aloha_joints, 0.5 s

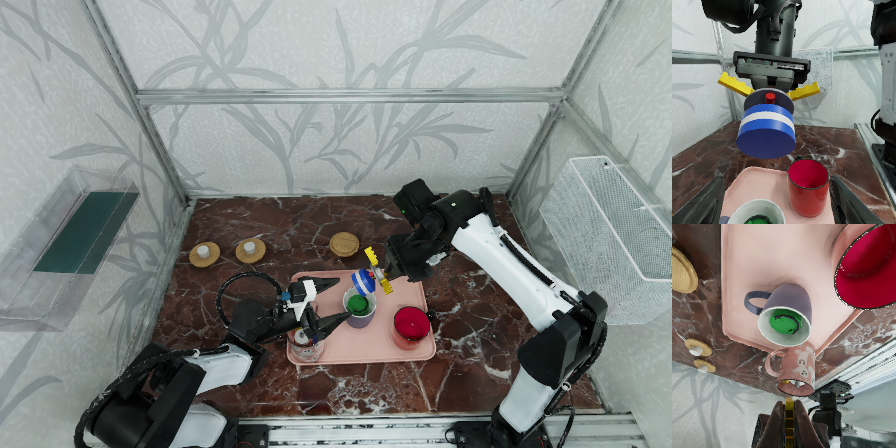R joints 32 101 105 -79 -20 100, 284 -65 228, 0 40 -92, -92 -36 -16, 5. L joints -27 78 16 74 43 -5, 231 47 226, 30 -94 14, -95 -31 -5, 76. Camera -116 57 889, 64 -1 -77, -1 -100 0
[-0.479, 1.364, 0.278, 1.296, 0.742, -0.082, 0.79, 0.557, 1.769, 1.832, -1.386, -0.340, 1.745, 0.05]

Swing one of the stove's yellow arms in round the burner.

[-0.518, 1.377, 0.315, 1.347, 0.690, -0.039, 0.79, 0.557, 1.735, 1.839, -1.425, -0.360, 1.770, 0.00]
